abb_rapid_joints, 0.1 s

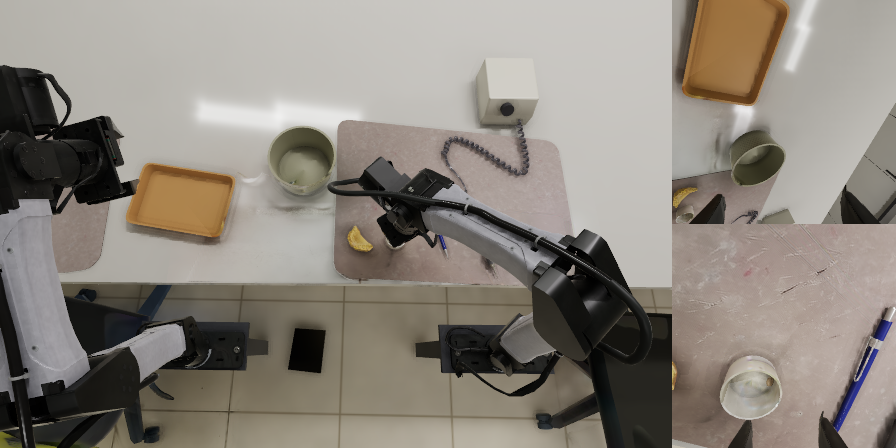R joints 43 99 67 -56 12 12, 247 -120 71, 17 -11 -98, 50 -84 18, 35. L joints 12 76 98 -84 6 -94, 274 347 316, 49 -1 -87, 85 25 47, 65. Camera -2 16 871, 30 1 -95, 1 -100 -1
T_ROB_R: MoveAbsJ [43.2,98.8,67.3,-56.4,11.8,12.2], vmax, fine, tool0;
T_ROB_R: g_MoveTo 35.3;
T_ROB_L: MoveAbsJ [11.8,76.4,98.1,-83.9,6.5,-94.2], vmax, fine, tool0;
T_ROB_L: g_MoveTo 64.7;

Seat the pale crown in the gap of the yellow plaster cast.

T_ROB_R: MoveAbsJ [42.1,100.2,66.8,-55.9,11.9,11.9], vmax, fine, tool0;
T_ROB_R: g_MoveTo 34.6;
T_ROB_L: g_MoveTo 64.5;
